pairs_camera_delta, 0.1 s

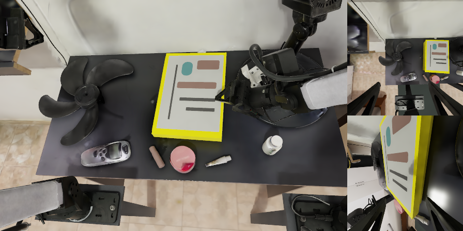R 158 -37 672, -61 9 78, 76 33 56, 76. L -295 -144 425, 15 -11 98, 99 2 -14, 92. Camera 715, -12 -41 -91

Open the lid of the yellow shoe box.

R: position x=-22 y=+15 z=+35 rotation rx=-1.1 ry=+1.5 rz=+0.5 grip=-1 | L: position x=+0 y=+0 z=+0
